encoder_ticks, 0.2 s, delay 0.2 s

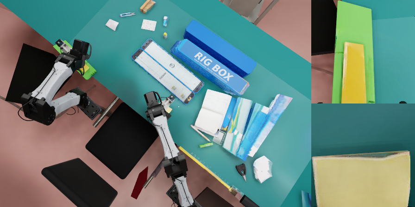R joints 62 146 132 -72 12 63, 268 34 25, 21 -2 -98, -3 -100 2, 81. L joints 23 60 41 -50 -36 -59, 161 577 126, 4 66 -75, 100 -3 3, 70. Camera 160 -37 1091, 11 11 -99, 68 -73 -1
2753,3706,3548,1233,2180,2766,81,2310,2731,2516,1484,1636,1378,70

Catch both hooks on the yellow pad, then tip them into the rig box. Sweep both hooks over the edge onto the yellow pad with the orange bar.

2755,3696,3498,1276,2202,2780,71,2308,2724,2537,1428,1638,1381,71
